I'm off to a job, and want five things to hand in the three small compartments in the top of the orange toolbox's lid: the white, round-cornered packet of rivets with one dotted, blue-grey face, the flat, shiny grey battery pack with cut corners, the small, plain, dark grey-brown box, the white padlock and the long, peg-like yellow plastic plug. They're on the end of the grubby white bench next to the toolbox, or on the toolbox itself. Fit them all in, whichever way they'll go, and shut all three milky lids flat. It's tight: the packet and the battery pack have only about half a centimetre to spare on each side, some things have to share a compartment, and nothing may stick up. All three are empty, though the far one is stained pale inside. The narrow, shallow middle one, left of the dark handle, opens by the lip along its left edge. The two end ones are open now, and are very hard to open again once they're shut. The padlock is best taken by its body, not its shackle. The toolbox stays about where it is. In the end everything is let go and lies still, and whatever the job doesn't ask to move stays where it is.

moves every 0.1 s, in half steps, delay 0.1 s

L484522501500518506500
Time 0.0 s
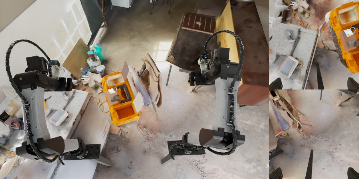C558 R581654356499590544600500502093 L404652352498588548600501502093

L467544500500534511500
L438584489495550513500
L423604481495560513500
L413614476500564511500
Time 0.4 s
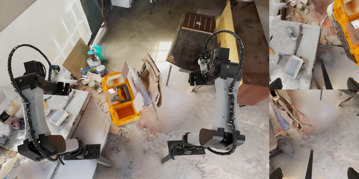C558 R581654356499590544600500502093 L393665348501591541599504490093

L412614481504568510500
L410618485510566507500
L409626486514566503500
L417626484518558499500
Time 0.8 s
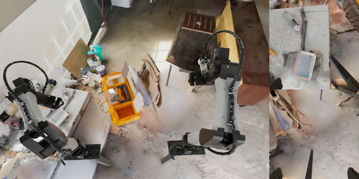C558 R581654356499590544600500502093 L379683342507593536595504470093

L426620484521552497500
L457596485519536494500
L482578486512524489500
L503540494510516491500
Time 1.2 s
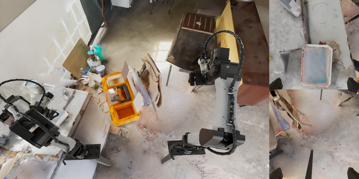C558 R581654356499590544600500502093 L366704337516592536589502454093

L513516502509510492500
L514502503509506492500
L517500504507504490500
L518500502505504490500
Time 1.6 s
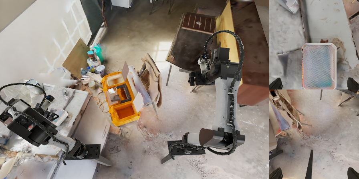C558 R581654356499590544600500502093 L364707337518591537587504450093

L518500499505502490500
L517502498502502490500
L516502496500500492500
L510500496
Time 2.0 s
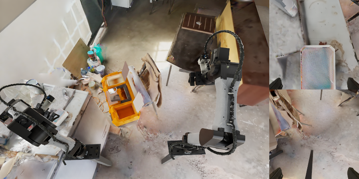C558 R581654356499590544600500502093 L366707337520590539586503449093

L506502497
L503502497
hold
hold
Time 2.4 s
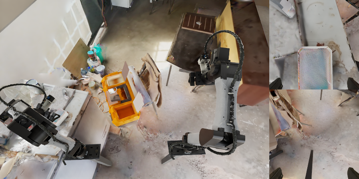C558 R581654356499590544600500502093 L367707337522589539586501449093

hold
L496522501501498501500
L493542504503498506500
L493560504
L490564507503498506500
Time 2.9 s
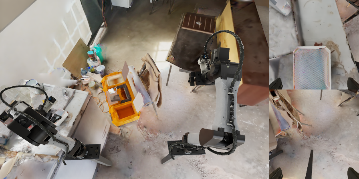C558 R581654356499590544600500502093 L369713336524589538586499449093

L488552508503498506500
L488542508503498506500
L487524509503498506500
L486510508503498506500
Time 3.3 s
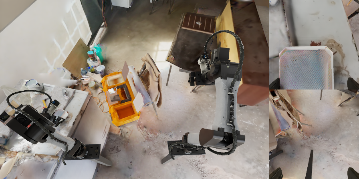C558 R581654356499590544600500502093 L369721335524589538586498449093

L487502509503498506500
L488498508503498506500
L490498507
L491498505
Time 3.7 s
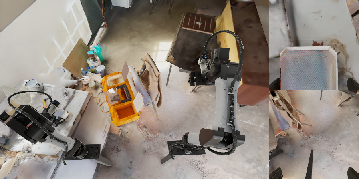C558 R581654356499590544600500502093 L368721336523589538586499449093

L493498504
L497498503
hold
hold
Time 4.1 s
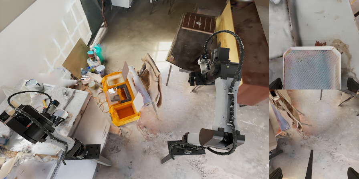C558 R581654356499590544600500502093 L368721336522589539587500450093

hold
hold
L499498499500500500460
L499498499500500500460
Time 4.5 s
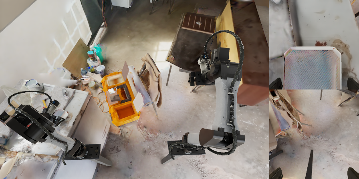C558 R581654356499590544600500502093 L368722336522589539587500450075

L500498500500502500460
L500498500500502500460
L500498500500502500460
L500498500500500500460
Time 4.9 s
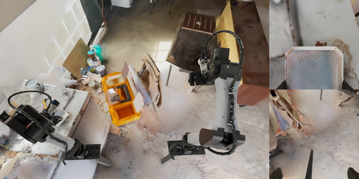C558 R581654356499590544600500502093 L367722336522589539587501450068

L510472493496502496490
L519446485492502491490
L541436492492510497490
L557432502493520507490
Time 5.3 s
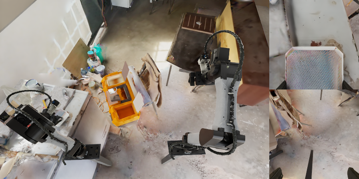C558 R581654356499590544600500502093 L369719335525590537587496450068

L601448513495530510490
L635464520494532508490
L659480517494530505490
L663490518496524504490
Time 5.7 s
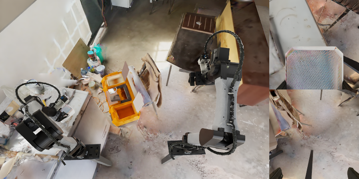C558 R581654356499590544600500502093 L390709339526591531574501432068

L659494522501520504490
L654494529504516504490
L656496536510514502490
L658494545513512499490
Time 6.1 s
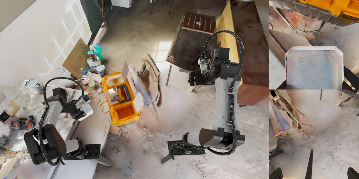C558 R581654356499590544600500502093 L421708341532592523557501418067

L662496547513510496490
L665496550516510494490
L668500550514510492490
L670500555515510489490
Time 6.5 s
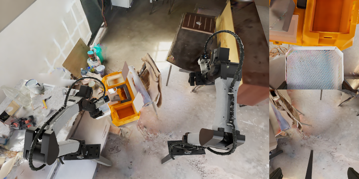C558 R581654356499590544600500502093 L449711341537591518541501409067

L667498561516506488490
L666494565518504487490
L629502552516500491490
L599510540512500495490
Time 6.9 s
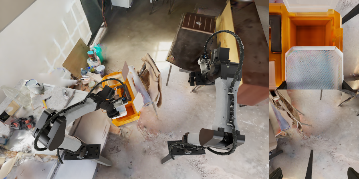C558 R581654356499590544600500502093 L474715343540591513531500405067

L555504534512496495490
L531494537512492495490
L520484539514492492490
L520482536514494492490
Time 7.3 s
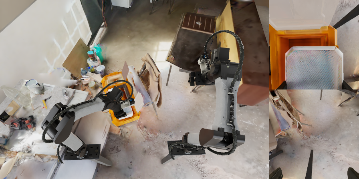C558 R581654356499590544600500502093 L479717342539591512531499405067

L518482535513496493490
L517484533513496493490
L516484529512496495490
L512490522507498496490
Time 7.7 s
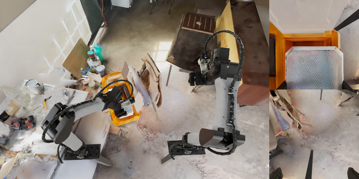C558 R581654356499590544600500502093 L480716345541590516532502405067

L508496512
L504500504
hold
hold
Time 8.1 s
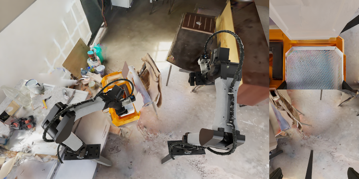C558 R581654356499590544600500502093 L481715347542589518533504406067

hold
L500512503501500499490
L498524507
L497538508
L490550504
L485556498
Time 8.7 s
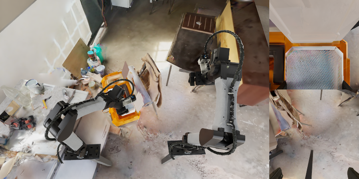C558 R581654356499590544600500502093 L482717349543588519533505406067

L487554495
L483560491
L477570483494502508490
L471566478492502512490
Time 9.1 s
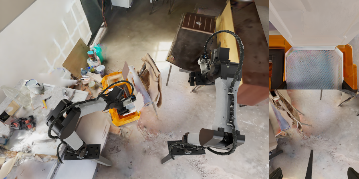C558 R581654356499590544600500502093 L484720350548585521534504406067

L471562478492502515490
L471562478492502515490
L470562479492500515490
L470562479492500515490
L470562479492502518490
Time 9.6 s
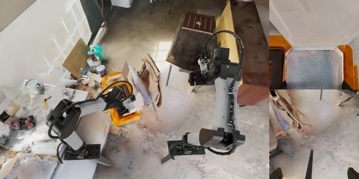C558 R581654356499590544600500502093 L484720351549585521534503406067

L470562479492502518490
L470560479492500518490
L470560479492500518490
L470560479492500518490
L468560480492500518490
L468560480492500518490
L468560480492500518490
L500500500500500500490
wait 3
L489492491498500504490
L482482481497500508490
L478478476494500514490
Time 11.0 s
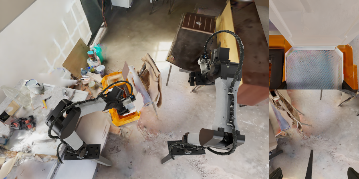C558 R581654356499590544600500502093 L483720350548585520534503406067

L477476472495502518490
L484478477497502514490
L489480483498502507490
L491486487
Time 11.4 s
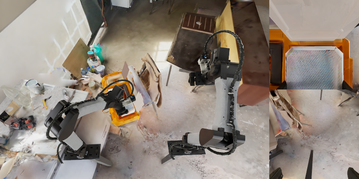C558 R581654356499590544600500502093 L481718348541589518534503406067

L493486490
L496484493
L497484494
L499486496
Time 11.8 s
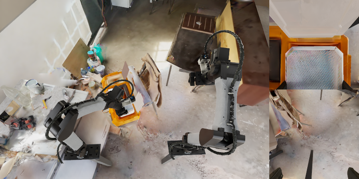C558 R581654356499590544600500502093 L480718347541590518534503406067

L499492496
L500498497
hold
hold
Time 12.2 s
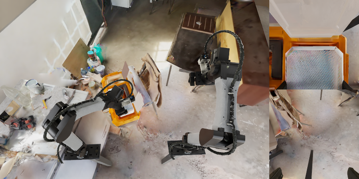C558 R581654356499590544600500502093 L480717347541589518534504406067

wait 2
L500506497
L499512496501502499490
L497520497
L497528497
L497536497
L499542499
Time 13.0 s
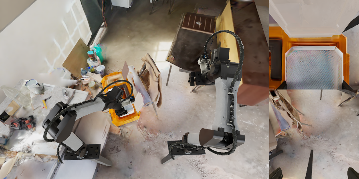C558 R581654356499590544600500502093 L480718347542589519533504406067

L499550499
L497558497
L495560494
L493558493
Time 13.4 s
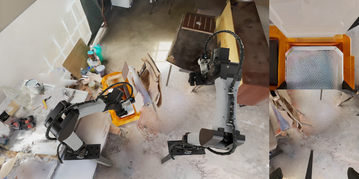C558 R581654356499590544600500502093 L480723347542589519533505406067

L495546494
L495534494
L496524496
L497524494
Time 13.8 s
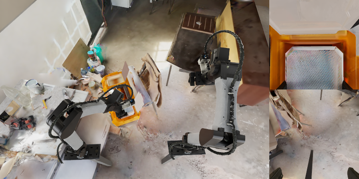C558 R581654356499590544600500502093 L480725347542589520533505406067

L495524491494500503490
L493526490494500503490
L493522490494500503490
L496516493
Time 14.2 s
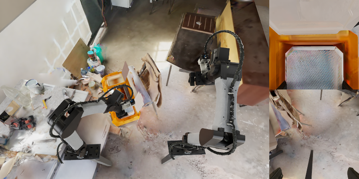C558 R581654356499590544600500502093 L480728347541589519533505406067

L500506497
L499504496
L497504494
L497504494
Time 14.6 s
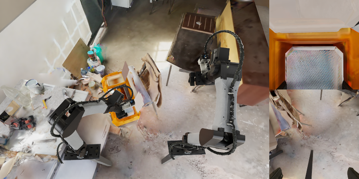C558 R581654356499590544600500502093 L480728347542589519533505406068

L497502494
L497502494
L497502494
L497502494
L497502494
L497502494
L497502494497500503514
L497502494497500503507
L497502494497500503505
L499504490
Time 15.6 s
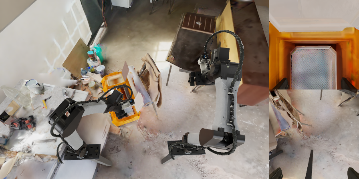C558 R581654356499590544600500502093 L479728348542589519534505406074

L500502494
L500502494
L502502496
L488480487494502508500
L476458476488502514500
L453438484491498522500
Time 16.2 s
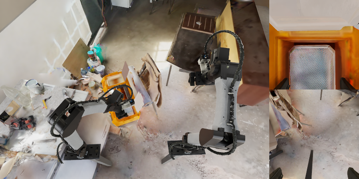C558 R581654356499590544600500502093 L478727347539591517534503406073

L434422496499496528500
L394420521507494537500
L362420551518492546500
L337428571521488549500
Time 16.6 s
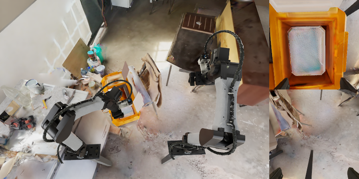C558 R581654356499590544600500502093 L468717344525596512533503406073

L328436573519490553500
L326444573513494553500
L326448573510496553500
L321454572505498553500
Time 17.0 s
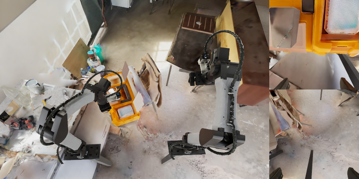C558 R581654356499590544600500502093 L443709353502599516538514408073

L320464567499498552500
L318472562492498553500
L316472560489500553500
L314472557482500552500
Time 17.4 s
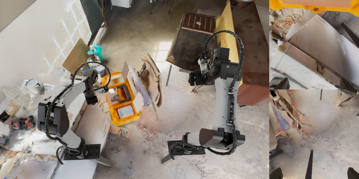C558 R581654356499590544600500502093 L418706362481598510538516409073

L312472553477500551500
L313474547470500550500
L313476539464500549500
L322482536463500545500
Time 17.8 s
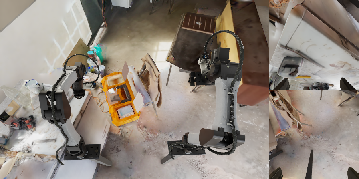C558 R581654356499590544600500502093 L393704371462593495537510408073

L330488534461498541500
L363500534472498531500
L394508532482496525500
L433502516489498518500
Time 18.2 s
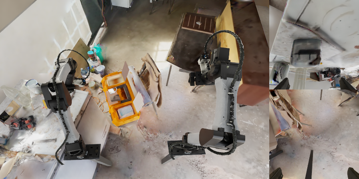C558 R581654356499590544600500502093 L373707379452586480539501408073

L454492507495500515500
L463484498498500513500
L466482499501498513500
L466484501501498513500
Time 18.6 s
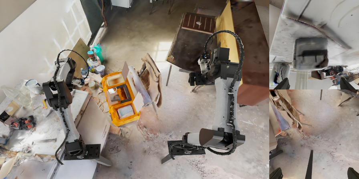C558 R581654356499590544600500502093 L372708379451585478538498408073

L464484503502498514500
L469486501502498511500
L479494501501498507500
L489498502
